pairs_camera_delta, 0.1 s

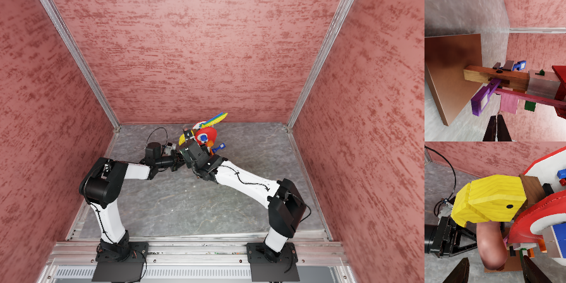R -81 40 805, -23 -27 93, 92 -38 12, 52. L -124 89 937, 88 -9 46, 28 -69 -66, 0. Camera 889, 0 -64 -77

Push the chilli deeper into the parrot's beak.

R: position x=-7 y=-3 z=+9 rotation rx=+0.4 ry=-1.0 rz=-0.3 grip=-1 | L: position x=+0 y=+0 z=+0
